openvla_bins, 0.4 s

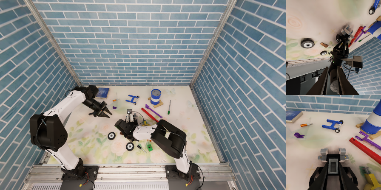R -88 180 824, -2 -31 95, 100 -5 0, 25. L -224 136 719, 62 61 50, 64 -76 12, 21. Camera 801, 1 -64 -77

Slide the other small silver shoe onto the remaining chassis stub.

130 126 130 130 128 131 0 128 128 128 128 128 128 59
